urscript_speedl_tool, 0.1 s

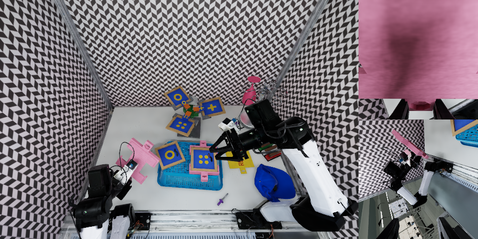R 117 493 252, -87 47 -15, 49 87 -7, 51. L -237 694 244, 10 76 64, 79 33 -52, 32. Camera 905, -1 78 63, 100 1 0

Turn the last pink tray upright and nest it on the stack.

speedl(in_tool([-0.022, -0.012, 0.057, 0.09, 0.03, 0.06]), a=5) # right
rq_move(114) # right
speedl(in_tool([0.067, -0.012, -0.002, 0.18, 0.42, 0.20]), a=5) # left
rq_move(255) # left
